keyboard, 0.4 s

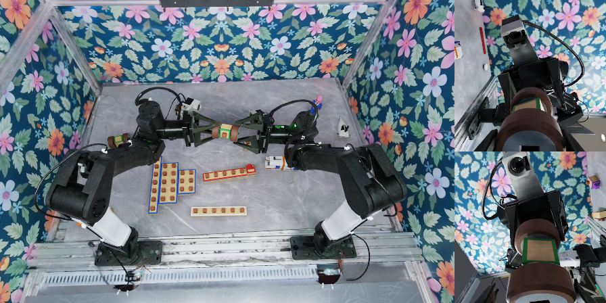R 38 616 434, -100 -6 -1, -6 95 -30, 66. L -34 622 450, 100 1 4, 1 -100 0, 52. Camera 877, 1 86 51, 100 -1 0

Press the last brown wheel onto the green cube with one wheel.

R> a1 f1 w1 i2 l1 x1 L> f1 x41
